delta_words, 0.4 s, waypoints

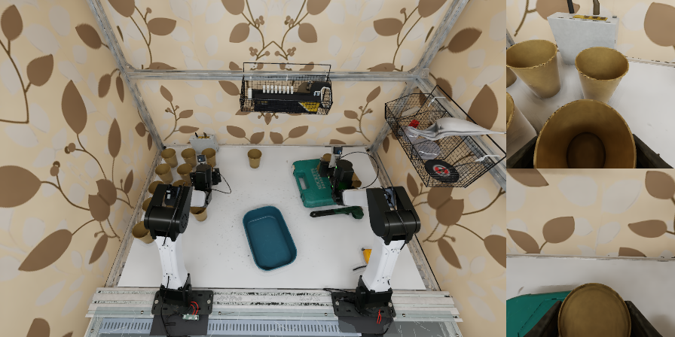R 338 760 666, 1 24 97, 100 0 -1, 56. L -223 820 644, -16 44 88, 98 -3 19, 83. Camera 883, 0 78 63, 100 0 0

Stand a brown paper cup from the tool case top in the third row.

R left 6 up 17 near 6 tipnear 4 tipleft 3 close 10 L right 9 up 15 near 28 tipnear 5 cw 2 open 1
